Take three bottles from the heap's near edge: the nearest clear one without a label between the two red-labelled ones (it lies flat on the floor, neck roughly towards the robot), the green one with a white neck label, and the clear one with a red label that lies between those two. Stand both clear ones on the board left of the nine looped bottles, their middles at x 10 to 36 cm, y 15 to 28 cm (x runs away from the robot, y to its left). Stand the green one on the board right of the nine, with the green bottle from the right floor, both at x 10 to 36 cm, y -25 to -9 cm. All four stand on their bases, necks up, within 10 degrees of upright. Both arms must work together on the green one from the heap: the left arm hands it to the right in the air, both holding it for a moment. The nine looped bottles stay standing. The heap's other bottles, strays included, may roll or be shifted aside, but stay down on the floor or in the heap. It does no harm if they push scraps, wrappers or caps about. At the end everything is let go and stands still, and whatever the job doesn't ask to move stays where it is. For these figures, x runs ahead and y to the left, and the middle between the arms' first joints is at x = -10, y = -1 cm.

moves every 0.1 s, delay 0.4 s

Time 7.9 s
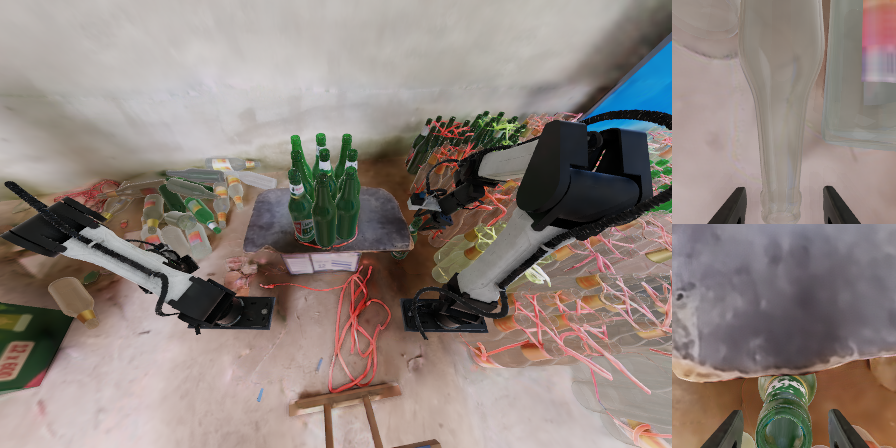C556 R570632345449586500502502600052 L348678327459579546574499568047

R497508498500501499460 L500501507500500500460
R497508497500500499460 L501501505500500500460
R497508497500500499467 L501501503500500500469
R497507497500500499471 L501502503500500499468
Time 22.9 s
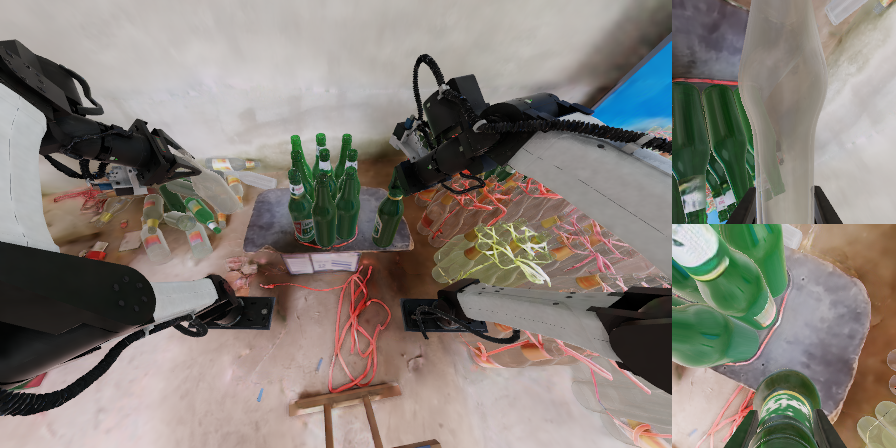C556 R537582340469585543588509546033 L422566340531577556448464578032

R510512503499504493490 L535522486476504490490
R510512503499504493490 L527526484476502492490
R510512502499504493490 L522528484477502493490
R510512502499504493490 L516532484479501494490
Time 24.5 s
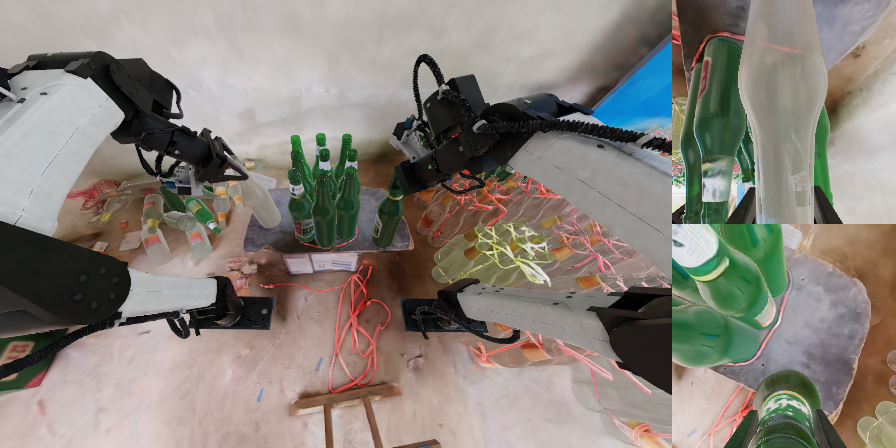C556 R537582340469585543588509546033 L443574344549580534456489589032

R510512502499504493490 L505519479486501497490
R510512502499504493490 L505516480487501497490
R510512502499504493490 L505512482489501498490
R510512502499504493490 L504510483489501498490
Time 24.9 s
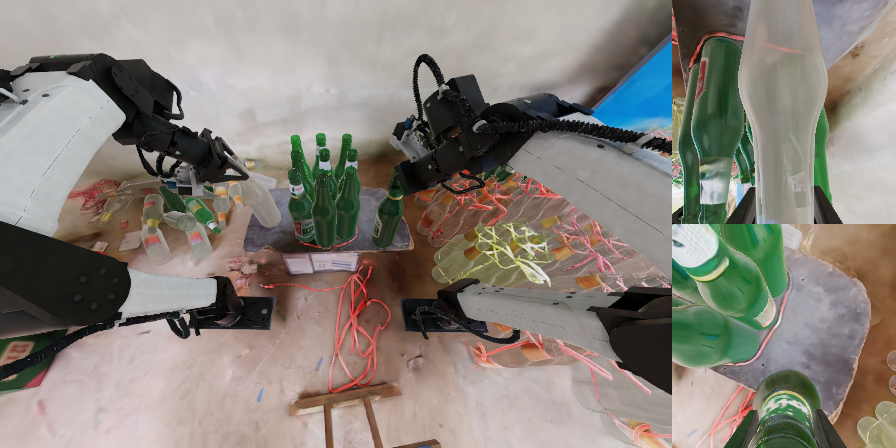C556 R537582340469585543588509546033 L443575344549580535456489589032

R510512502499504493490 L504509485490501498490
R510512502499504493490 L504509485490501498490
R510512502499504493490 L504509485490500498490
R510512502499504493490 L504509485490500498490
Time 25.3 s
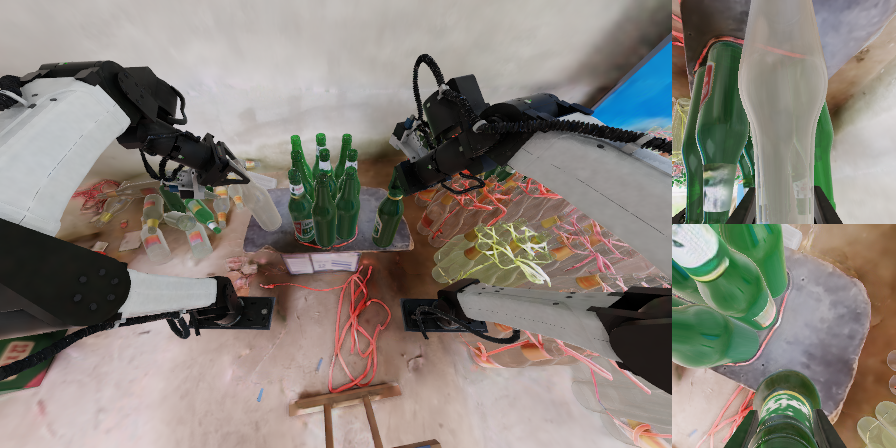C556 R537582340469585543589509546033 L443576344550580533456491589032

R510509502499504493490 L504507485490500498490
R510507502499504493490 L504505486491500498490
R510505502499504493490 L503504486491500498490
R510503502499504493490 L503502486491500498490
R510503502499504493529 L503502486491500498530
R510503502499504493529 L503502487490499498530
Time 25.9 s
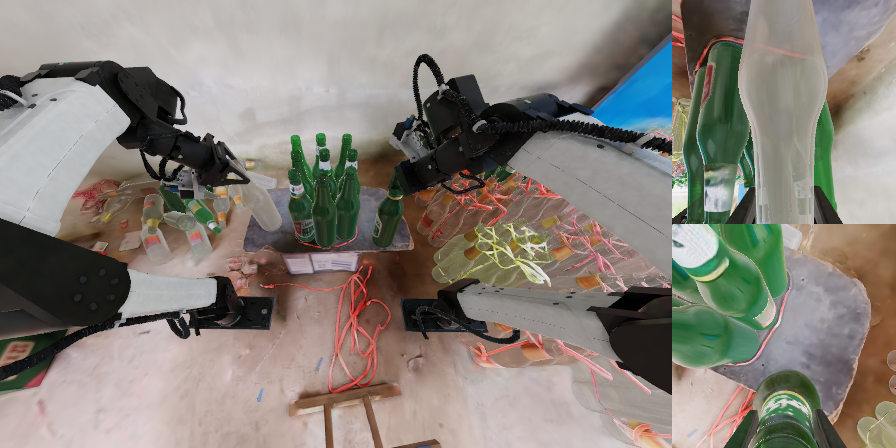C556 R537582340469585543589509546033 L443576343550580533456491589032

R510503502499504493525 L502502488491499499525
R510500501500503494500 L497500500497498501500
R510498500500503495500 L495498505501497503500
R508498499500502496500 L494498508502497503500
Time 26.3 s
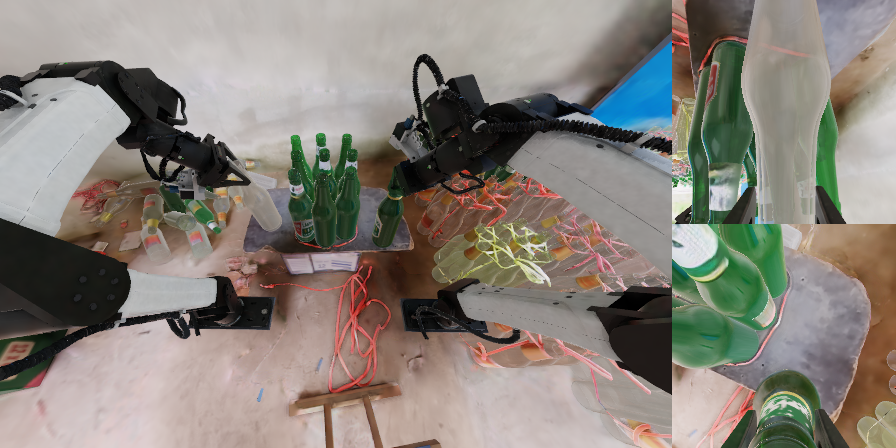C556 R537582340469585543589509545048 L444577341552580529458494590048

R506489498 L484496504502493503500
R504480497501501499500 L475494499503488503500
R503468496503500501500 L463492493503483504500
R504462494503500502500 L457489487504479505500
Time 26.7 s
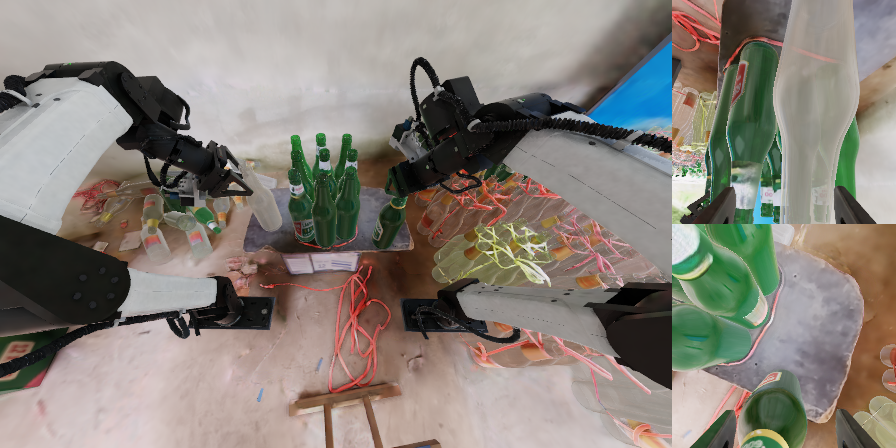C556 R538583341474586543590506544061 L446577338554581523458502591061

R503472493 L468491486503484505500
R504477493500500501500 L466496490504488508486
R504483493499500500500 L461502495504490511486
R503486494 L460504498504492512492
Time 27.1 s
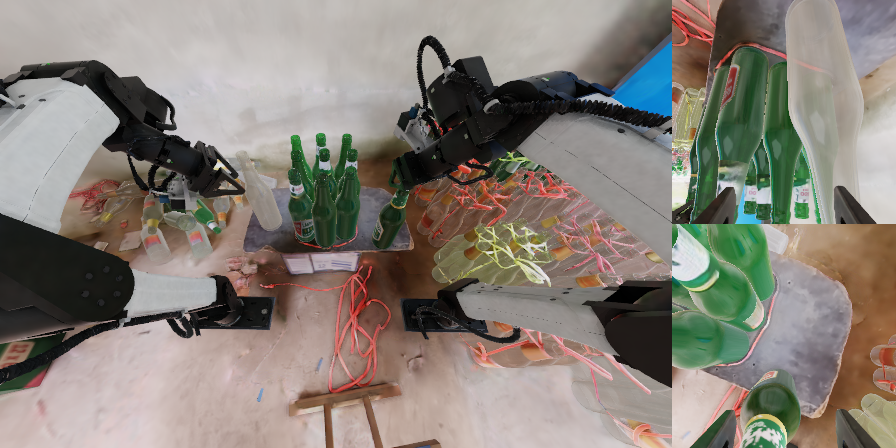C556 R539577341475586545590504543061 L441577338552581528449503586061

R502486495 L458506502506497516500
R503489495 L456508506507502520500
R502492496499500500500 L458508508507503520500
R502496497 L453511512507505522500
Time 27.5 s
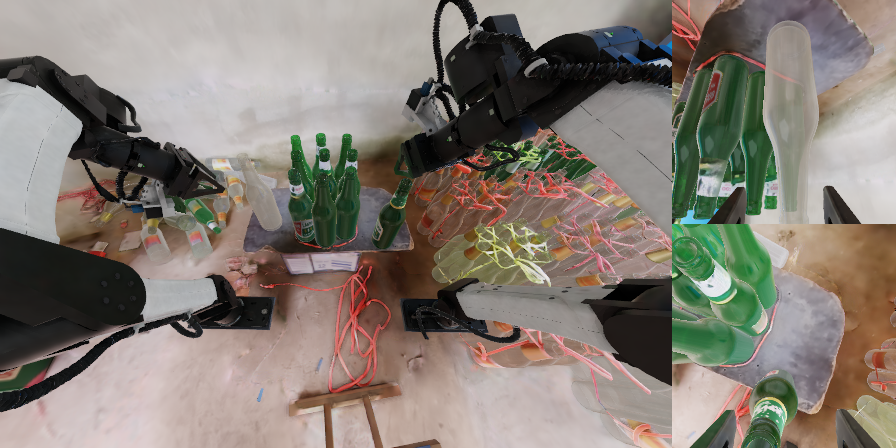C556 R540566340473583549590504543061 L429574334543582539433499574048

R501500498 L449513516507507524500
L451512516507507523500
L450514517507509525500
L448516518506511526500
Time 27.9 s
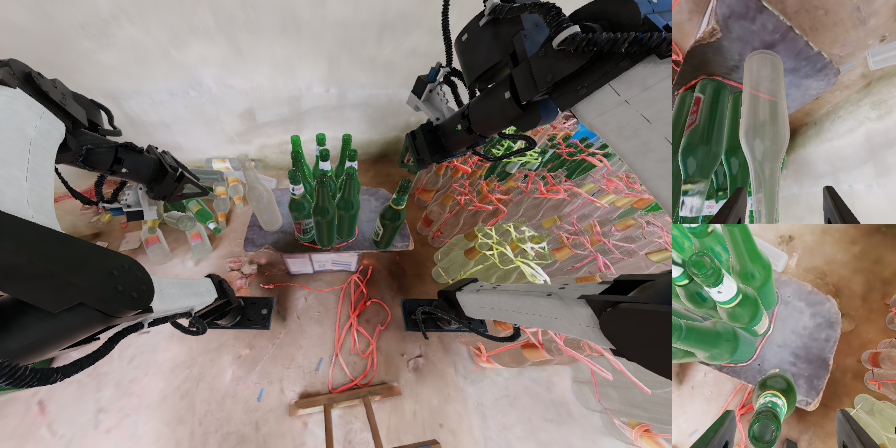C556 R540562339473583549590504543061 L420576334533584542432491573047

L453515517506510525500
L451519519505511526500
L450521520505513528500
L455517518505511525500
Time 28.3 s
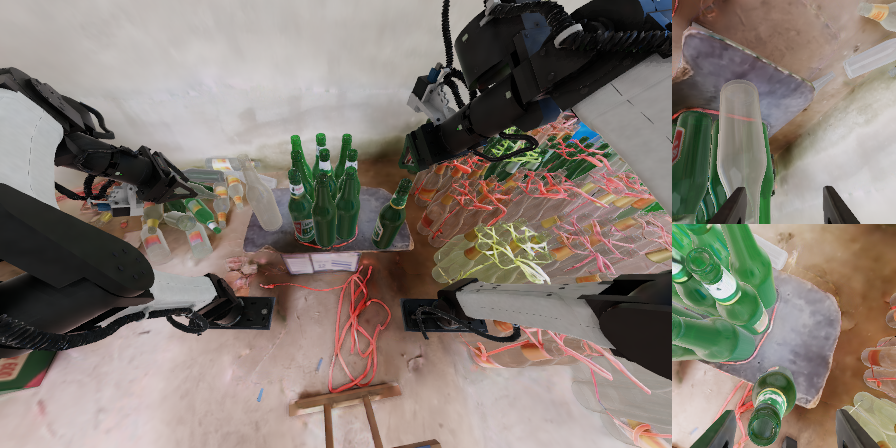C556 R540562339474583549590504543061 L410580337524587543438479576047

L454520519504512526500
L453522521504514527500
L458518519504511524500
L458522520503512525500
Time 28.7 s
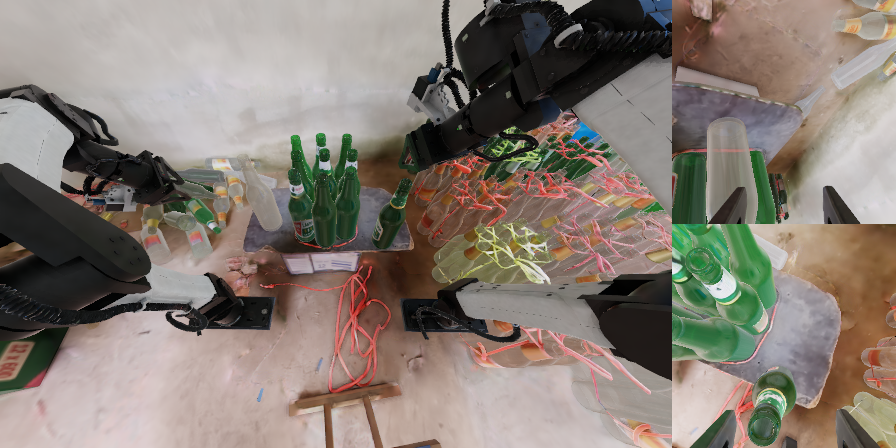C556 R540562339474583549590503543061 L401586340515589543450470581047

L457524521504514527500
L461520519504512524500
L462524521503513525500
L462525524503515526500
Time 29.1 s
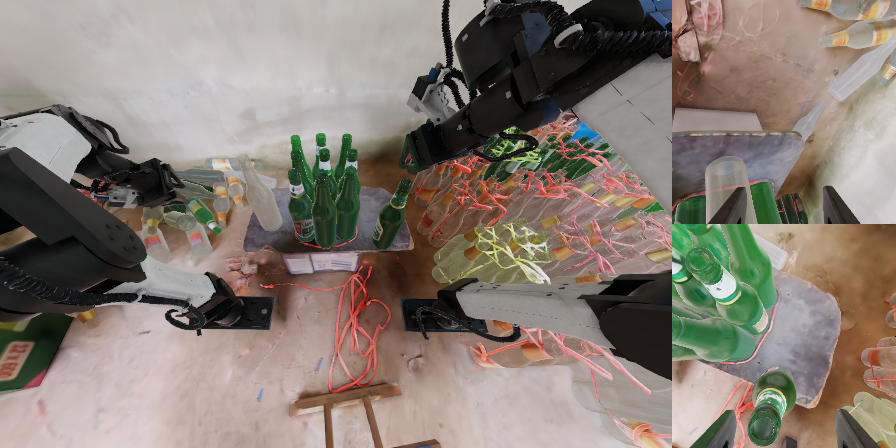C556 R540562339474583549590503543061 L394594344508591542465464586047

L465521522503513524500
L466524524503514525500
L466526526504515527500
L468522524504514525500
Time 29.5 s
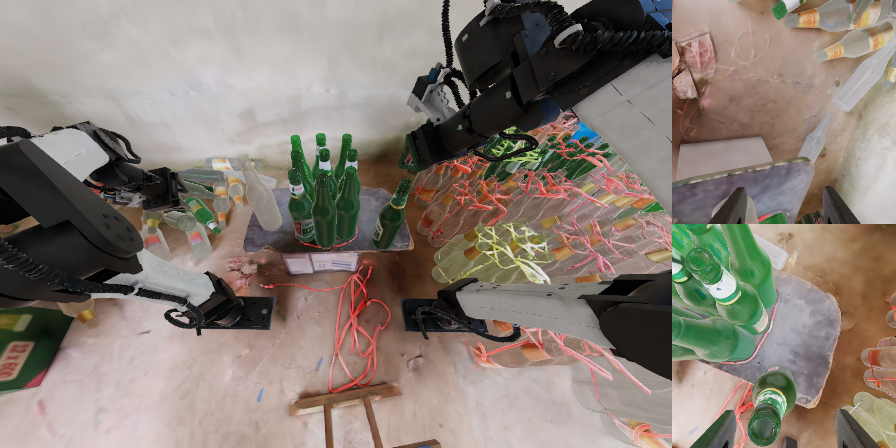C556 R540562339474583549590503543061 L388602347501591541480460590047

L467524525503514525500
L465524527503515527500
L467520526503513525500
L467524526502513526500
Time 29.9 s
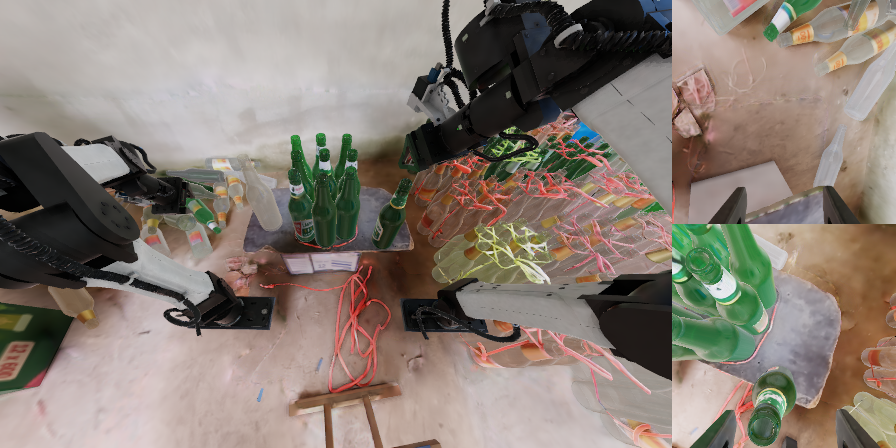C556 R540562339474583549590504543061 L384613351495592539497460592047

L465523527503514527500
L467520525503512525500
L467522525502513526500
L465522527503513527500
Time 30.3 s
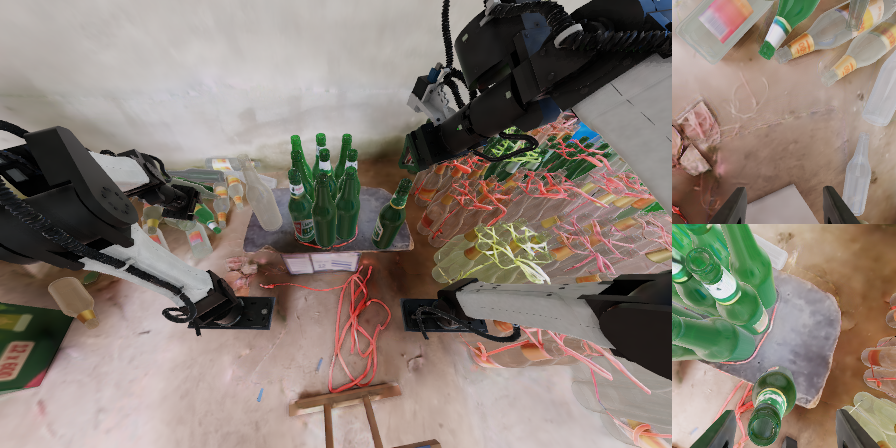C556 R540562339474583549590504543061 L380624355489592538514463592047

L467518526503512525500
L467521526502512525500
L466521527502513527500
L468517526502511525500
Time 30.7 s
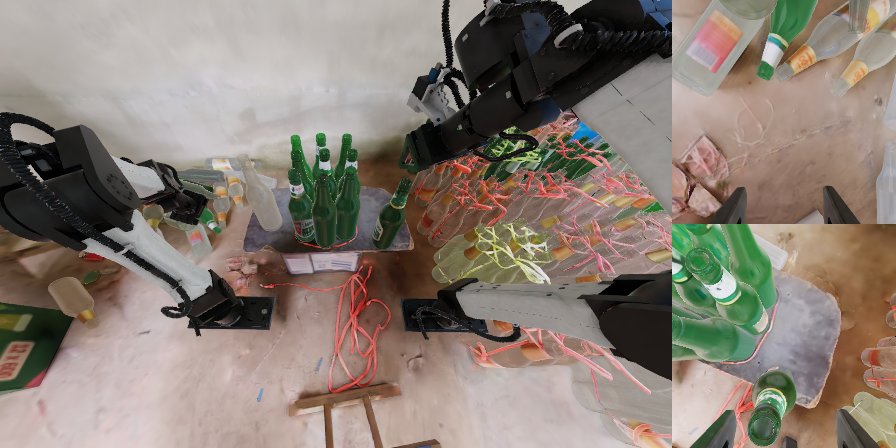C556 R540562339474583549590504543061 L377634360483591538531468590047

L467517527502511526500
L465513528502511526500
L465510529503510525500
L466505529504509524500
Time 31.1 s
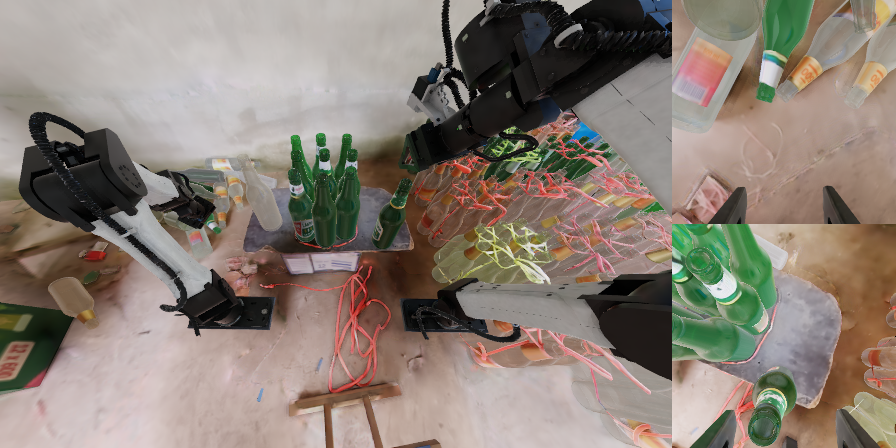C556 R540562339474583549590504543061 L373644363477590538544475586047

L466498530505507523500
L468495529506506521500
L470494526505505520500
L473492522505504518500
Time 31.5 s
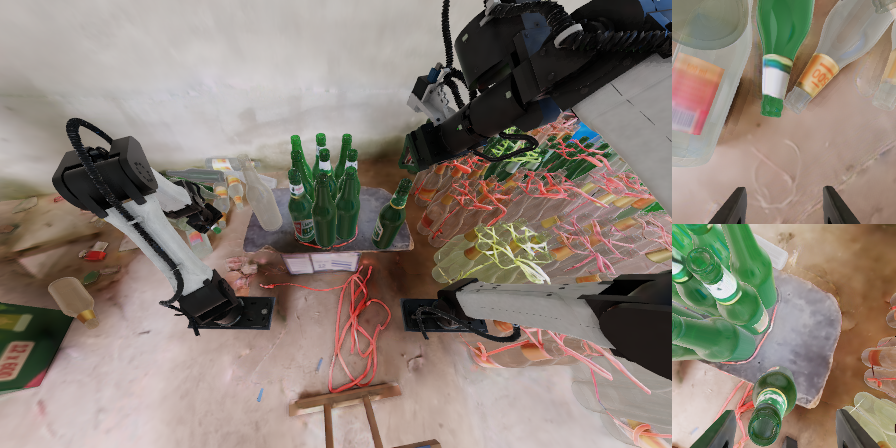C556 R540562339474583549590504543061 L371657366471589536557486581047

L475491520505503516500
L476491520505502515500
L476492520505502515500
L476493519505502515500
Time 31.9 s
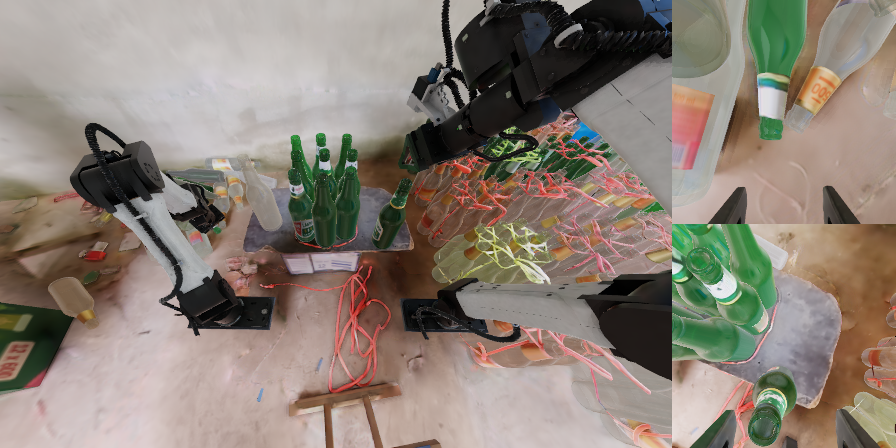C556 R540562339474583549590504543061 L368662370466586537564492577047

L477492518505502515500
L478489517505501514500
L479486517506500513500
L479485516506500512500
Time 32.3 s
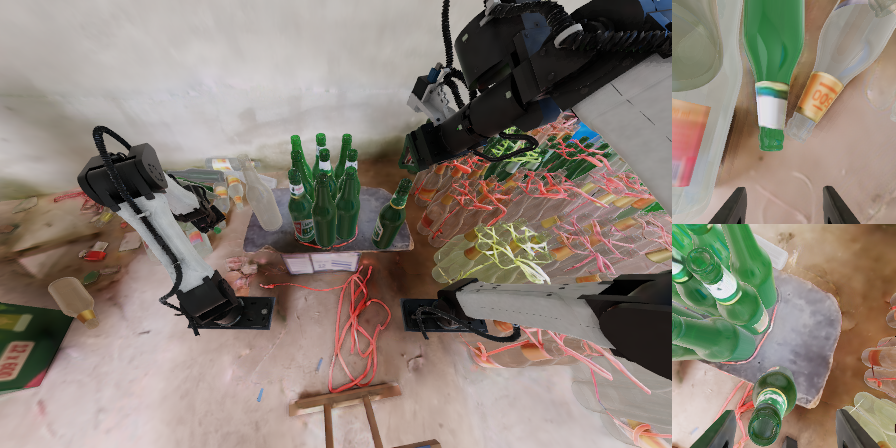C556 R540562339474583549590504543061 L367663371464585538566495575047

L480485515506499512500
L480485515506499512500
L480486515506499511500
L483487514506499510500
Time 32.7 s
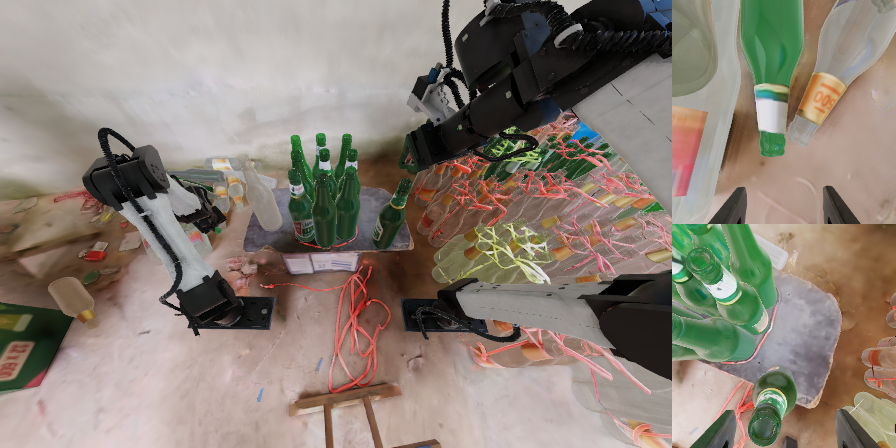C556 R540562339474583549590504543061 L366665372463585538568497574047

L487489511505500508500
L492492507504500505500
L495495505503500503500
L498497503
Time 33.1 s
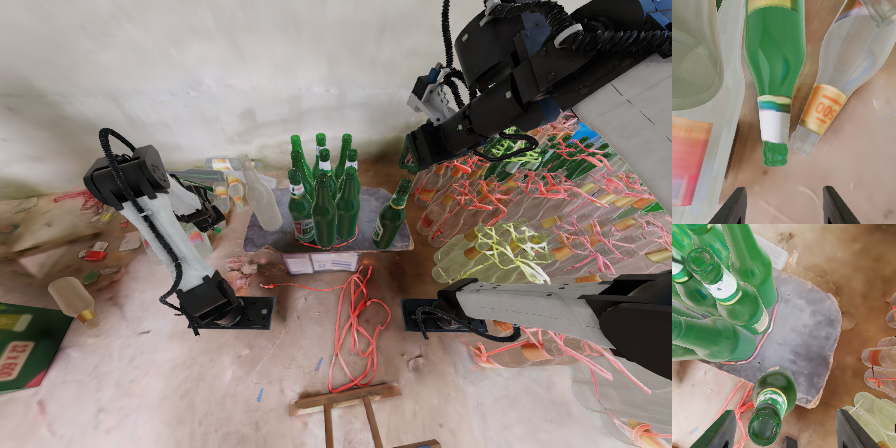C556 R540562339474583549590504543061 L365664373459583538568499574047

hold
hold
hold
hold
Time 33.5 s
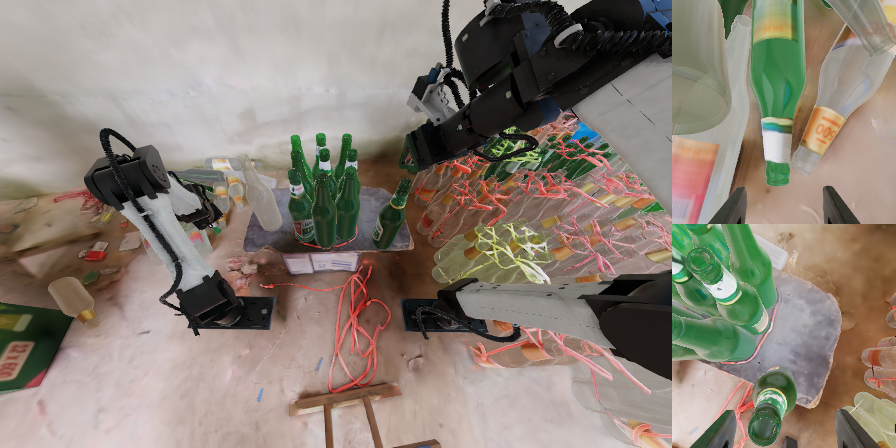C556 R540562339474583549590504543061 L361662375454578542568501574047

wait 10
L497512501
L494523502
L488535505
L484538508
L483526510503502501500
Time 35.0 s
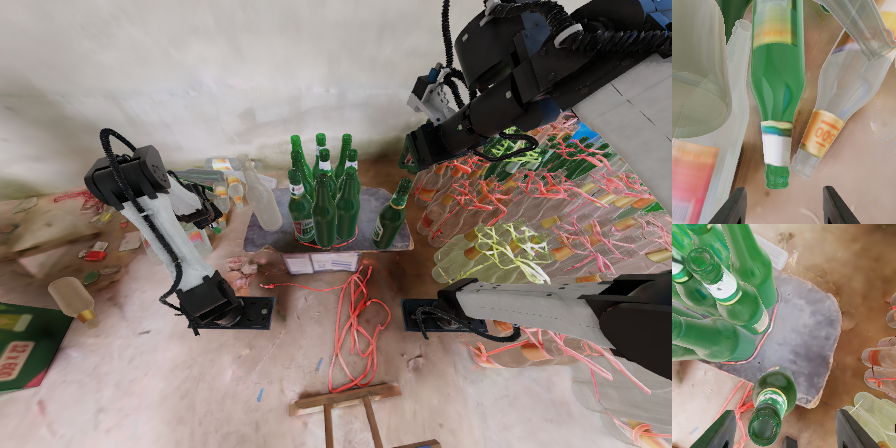C556 R540562339474583549590504543061 L361661376453578542567501574047

L480520513504502502500
L478518517505502502500
L479516520505502502500
L484518515503502501500
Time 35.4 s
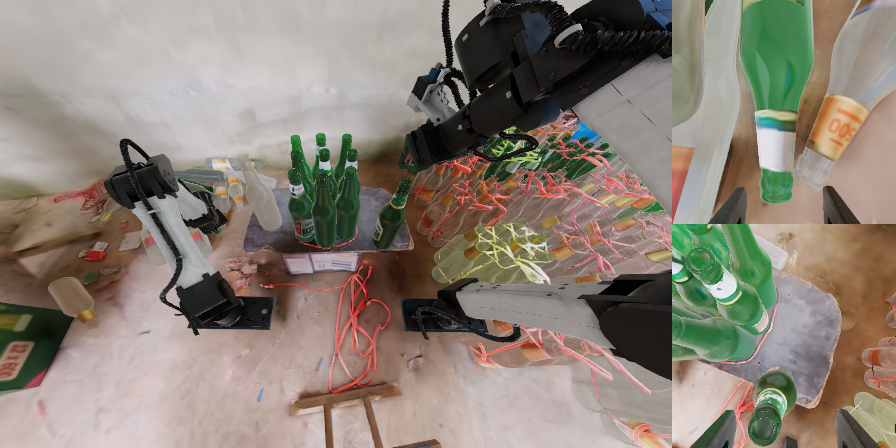C556 R540562339474583549590504543061 L360675376455581539567502574047

L493515507
L498511505500503499500
L501508502500503498460
L502506502500503498460
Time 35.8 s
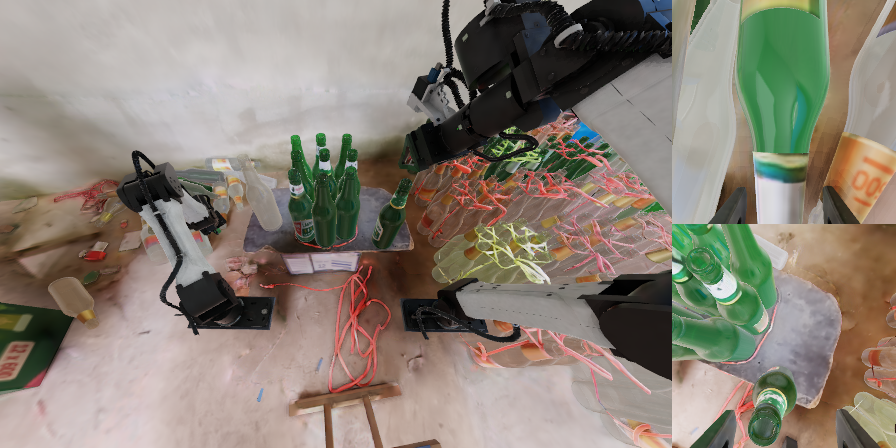C556 R540562339474583549590504543061 L353680380452578541567502575047

L503506501500503498465
L502506500500502498465
L502506500500502498465
L504495500501503500490
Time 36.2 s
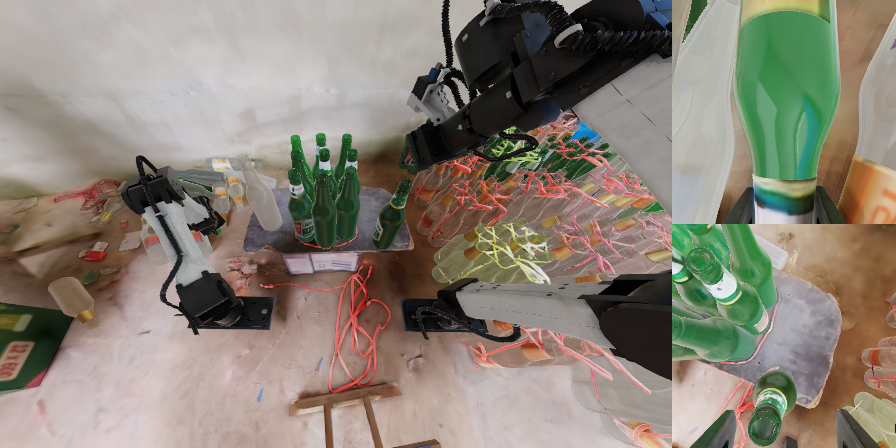C556 R540562339474583549590504543061 L351683381452577541566501575036

L505485500502504501490
L507470499504505502490
L508454498505506504490
L507439501507506505490
L501426509511505508490
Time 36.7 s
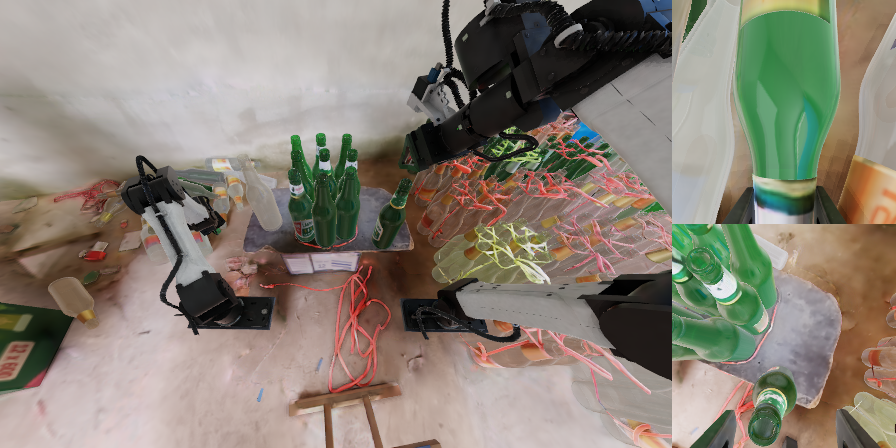C556 R540562339474583549590504543061 L351683381452577541566501575036

L492430518512503510490
L487420525516503513490
L482425530517502513490
L481429531517502513490
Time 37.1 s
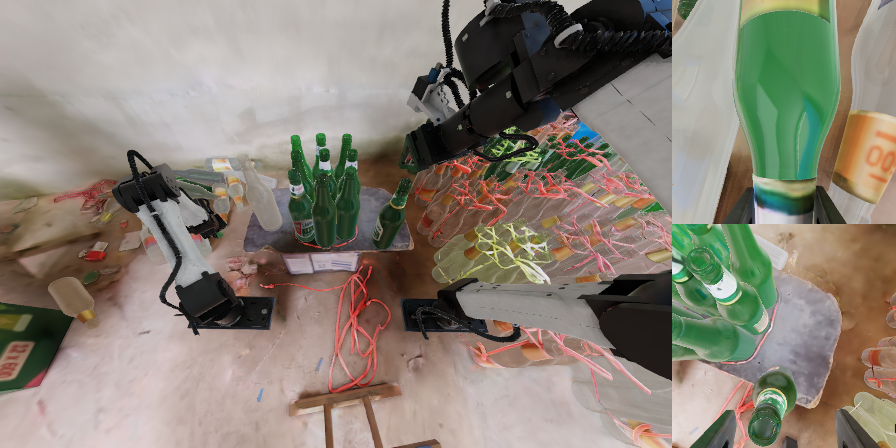C556 R540562339474583549590504543061 L357681376456580541570501572036

L478435535518501513490
L477438535518501513490
L477438535518500514490
L477438534518500514490
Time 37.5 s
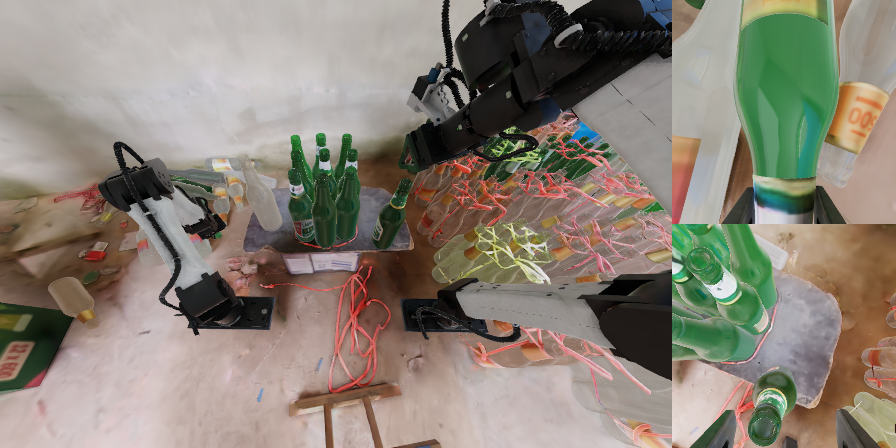C556 R540562339474583549590504543061 L361676371459582540572502570036

L477440534517500513490
L480426533519502514490
L480431533519502514490
L483425530519502515490
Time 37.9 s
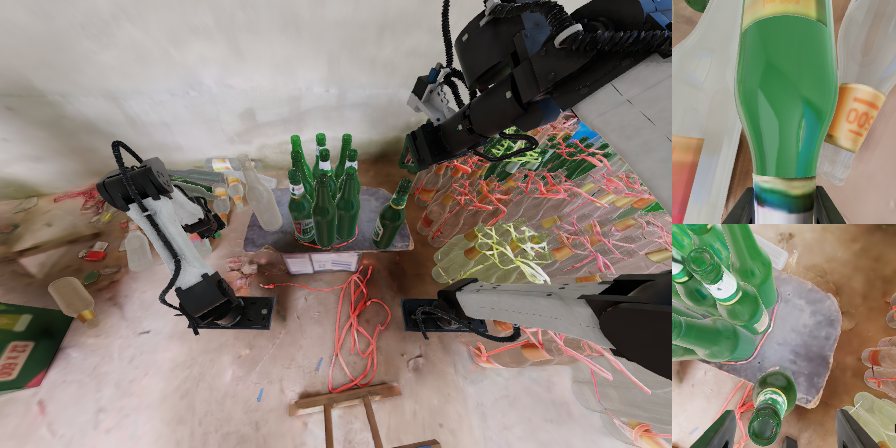C556 R540562339474583549590504543061 L361674371459582540572502569035

L488427525518503514490
L494429517517503513490
L496426515517504513490
L496425516517504513490
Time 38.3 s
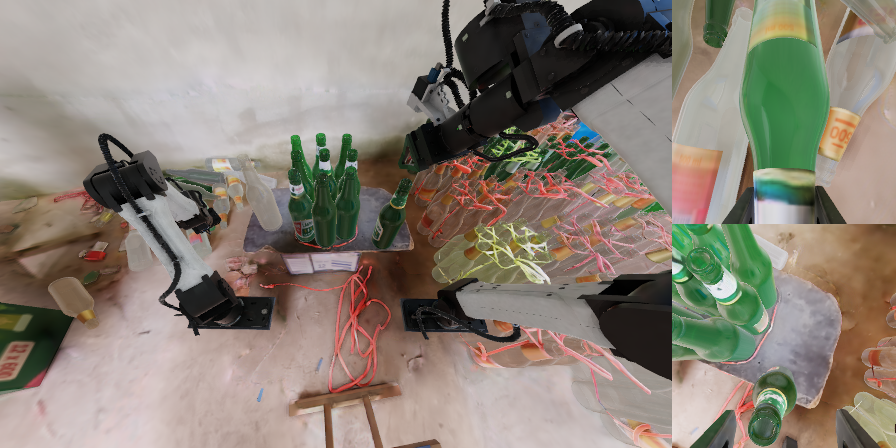C556 R540562339474583549590504543061 L359664374456577545573501569036

L496424517517504513490
L497429517516504512490
L498435515515504511490
L499448512513504509490
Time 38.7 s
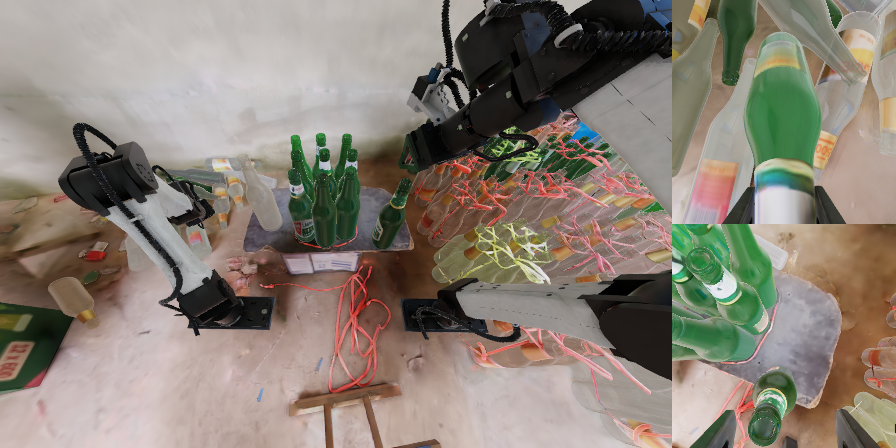C556 R540562339474583549590504543061 L359649374452571552574501567035

L500462507510503507490
L499477504507501505490
L498485504505500504490
L497486504505500504490
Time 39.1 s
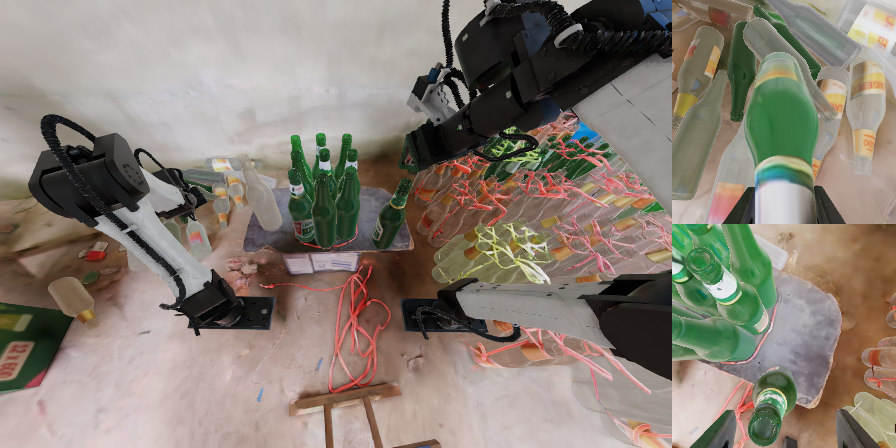C556 R540562339474583549590504543061 L359632377448562559576501565035

L497486505506500504490
L497486505506500503490
L496486505506500503490
L496485506506500504490
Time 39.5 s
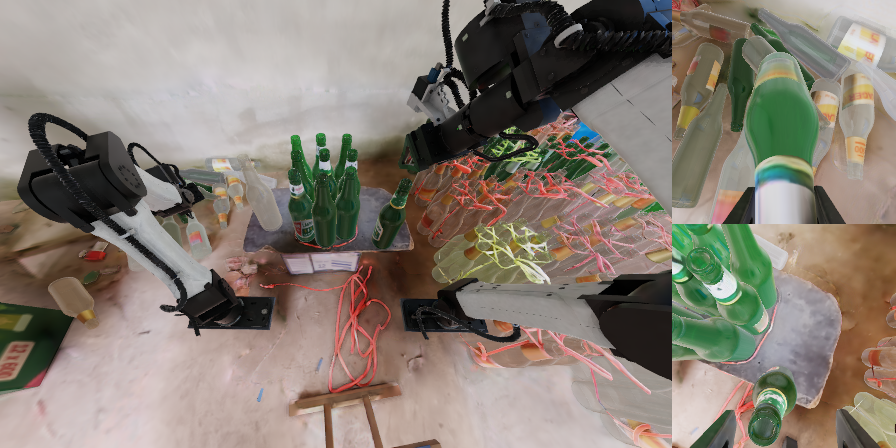C556 R540562339474583549590504543061 L360626377448558563578501563035

L495485506506500504490
L496486505505500503490
L497490504504500502490
L498495502
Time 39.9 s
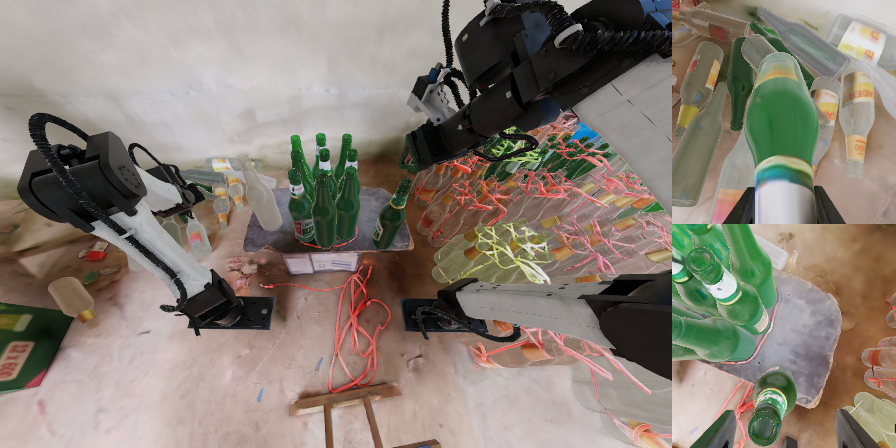C556 R540562339474583549590504543061 L360627377448558563578501563035

hold
L500502499
L500503499
L500503499
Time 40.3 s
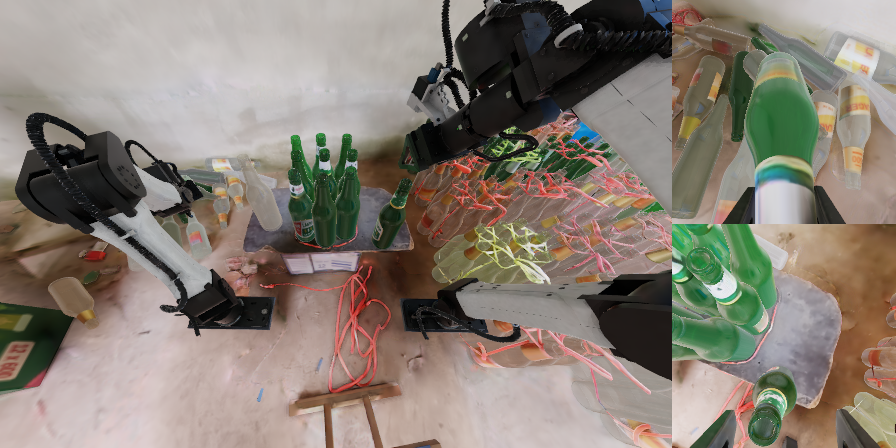C556 R540562339474583549590504543061 L359623378446553565578501563035

L500503499
L500503499
L500503499
L500503499
L500503499
L500503499
L501503500
L501503500
L501503499
L500503499
L503492498503499497490
L506481497507499494490
L510467495512499490490
L513455494516499488490
L510458495516498489490
L510459495516498487490
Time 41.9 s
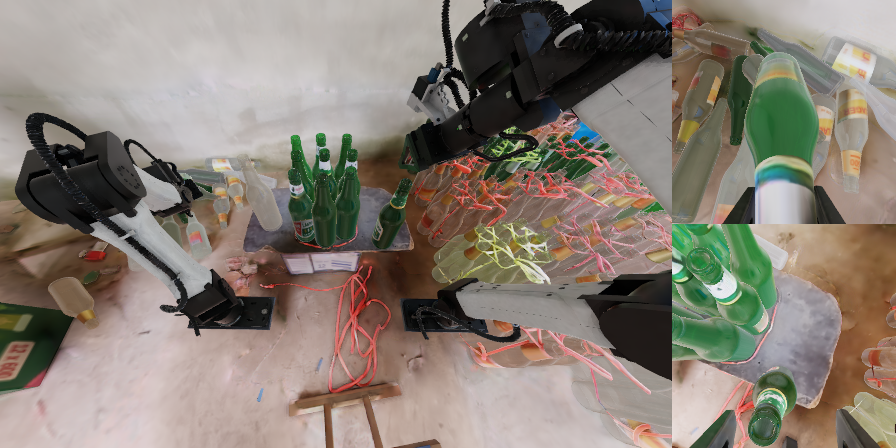C556 R540562339474583549590504543061 L360622379447553567578499563035

L511463494515499485490
L512474492511500485490
L513471492512500484490
L514468492513501483490
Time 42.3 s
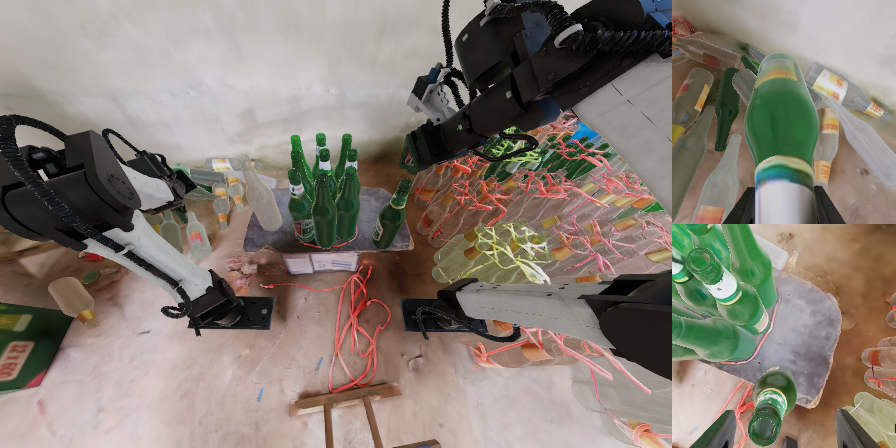C556 R540562339474583549590504543061 L363609378450546574577484562035

L513471493511501484490
L513466494512502484490
L514463495513502484490
L512466496512502485490
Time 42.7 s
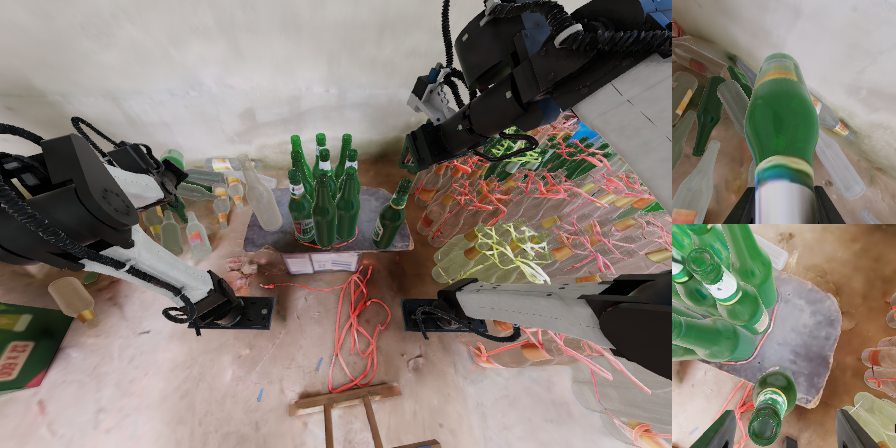C556 R540562339474583549590504543061 L365598376454541579574467559035

R493496502501502503532 L512459497513503486490
R485493505503505507532 L512452498514503485490
R483491506503506508517 L510453499513503487490
R476487510505509512500 L513447500515504487490
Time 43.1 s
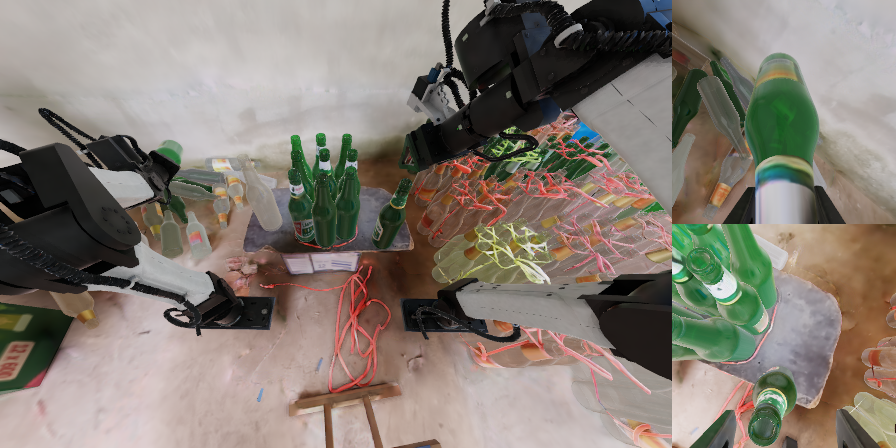C556 R540562339474583549590504543061 L368589373460538584568451555035

R472484513506513515500 L515443499516505487490
R473485515506513514500 L515449499514505488490
R474484517505515515500 L518448498514506487490
R474484519505516517500 L521447497514507487490
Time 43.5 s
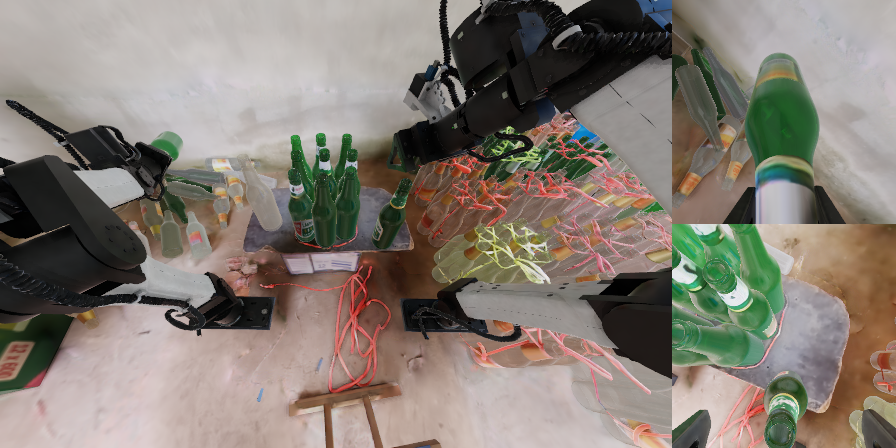C556 R537561339470582550591508541093 L372580371466534587560437548035

R476486518504515515500 L520453497512507488490
R475485518504515517500 L525452496512508487490
R474485519503516518500 L528451495512510487490
R476486518503514517500 L527457495510509488490
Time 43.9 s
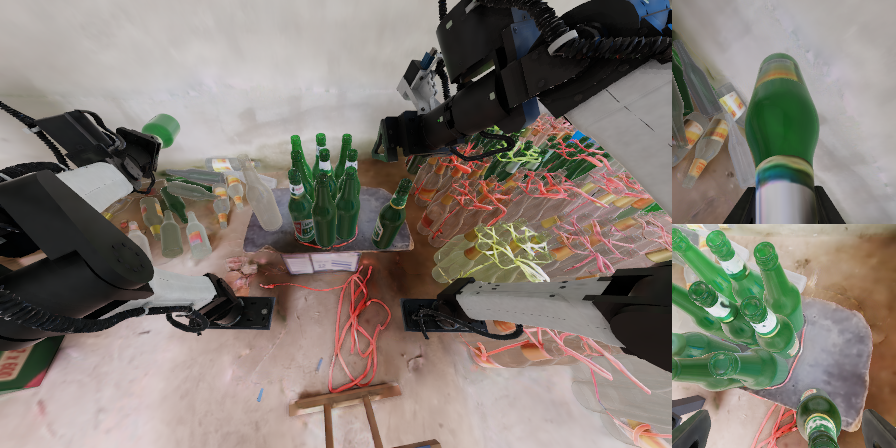C556 R528557340464575555592519534093 L376569370472527592553424538035

R475486518503514517500 L532457495510511488490
R474485518503515519500 L536458495510512487490
R477487516502513517500 L534463496508512489490
R476487517502513518500 L540465496508514489490
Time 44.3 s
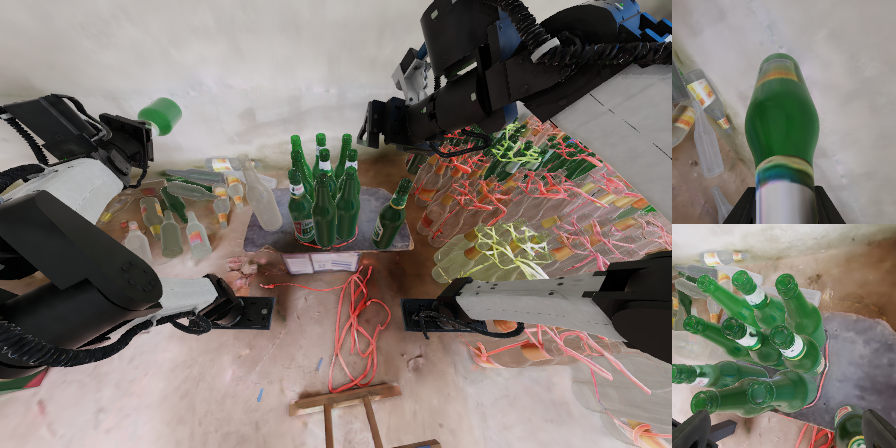C556 R521553343460569560591532525093 L381561369479522595545416529035

R476487518501514519500 L544466495507515489490
R477489516501512517500 L540470495506513490490
R476489516500513518500 L543472494506515490490
R476487516500513520500 L545474494505516490490
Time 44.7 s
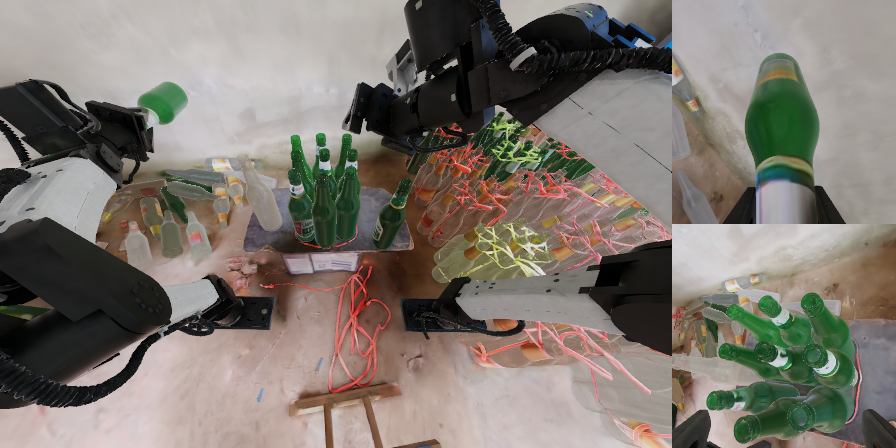C556 R513549346455561565586548516093 L390552366489515598535408518035

R478488515501512518500 L540478494504514491490
R478487515500512519500 L544483494503515491490
R476487515500512521500 L545487493502516491490
R479489514500511518500 L539491494501515492490
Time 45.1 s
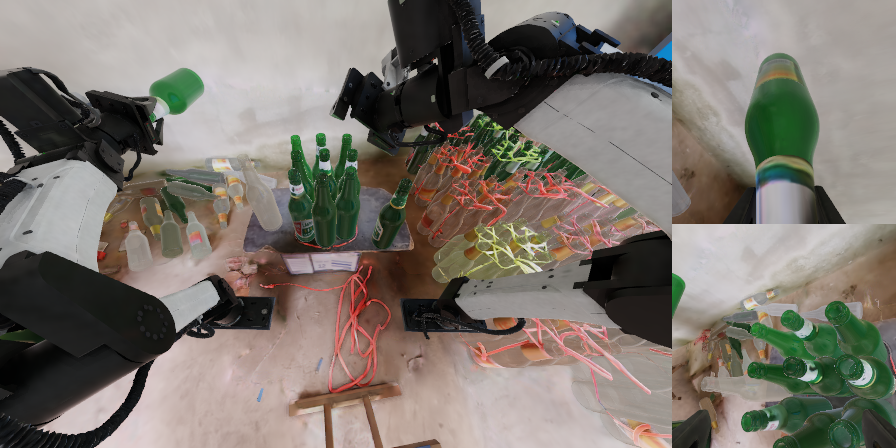C556 R506546348452554569579561507093 L401546365502510599528404509035

R477488515499511520500 L541497494499516492490
R477488515499511521500 L543502494498517491490
R479489514499510519500 L538505495498515492490
R478487513499510520500 L541507494497516492490
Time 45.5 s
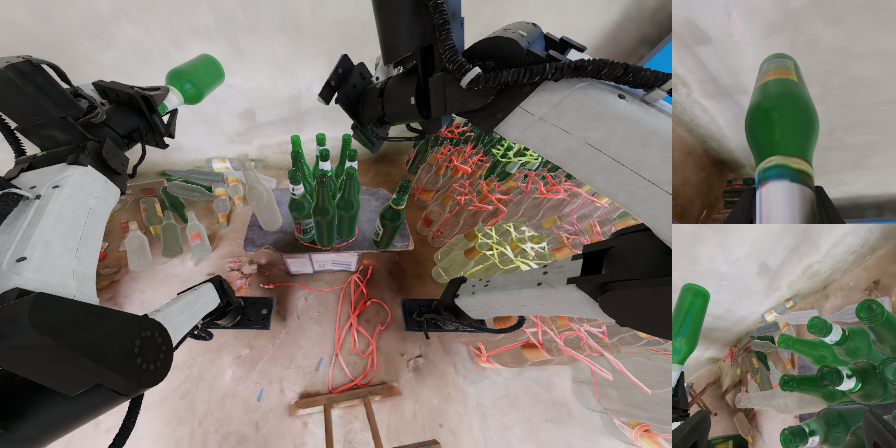C556 R499543351449547572567574500093 L414540363517504598522402501035

R477486513499510521500 L542505495498517493490
R479486512499509519500 L537503496498515494490
R480486512499509519500 L540502494499517494490
R483484511499509518500 L538500494500516494490
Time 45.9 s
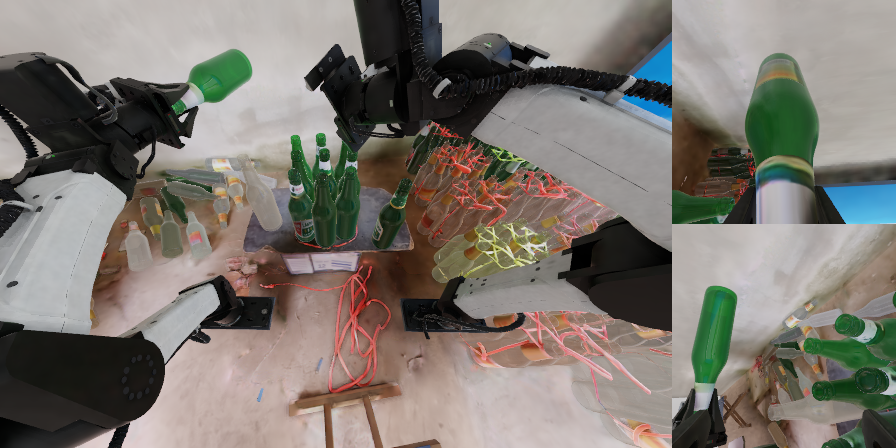C556 R494540353447540574555583494093 L425539361531502595516401497035

R485483510500508517500 L536499494500515495490
R488485509501507514500 L532497495500514495490
R490488508501506512500 L526496496501512496490
R491490507501505509500 L521497498501510497490
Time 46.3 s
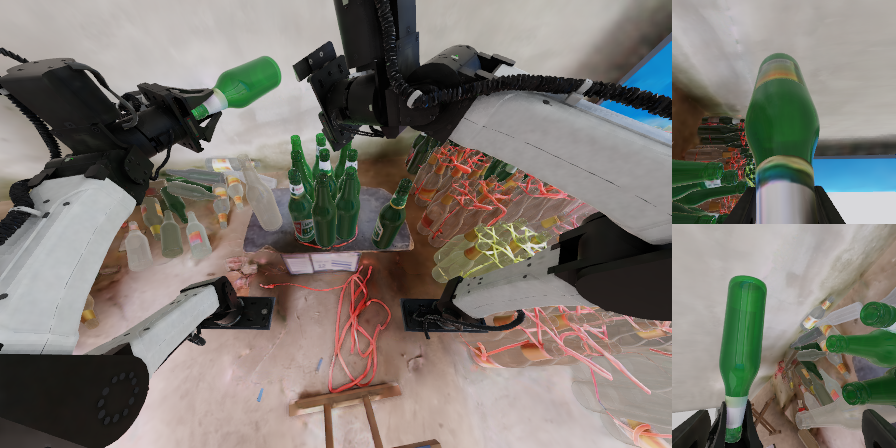C556 R487539355446534577539591487093 L438541360547502588508400498035

R492492507501504508500 L517499499500508497490
R493493506501504506500 L514501500500507498490
R494493506501503505500 L512503502499506498490
R495494505502503504500 L511504502499505498490
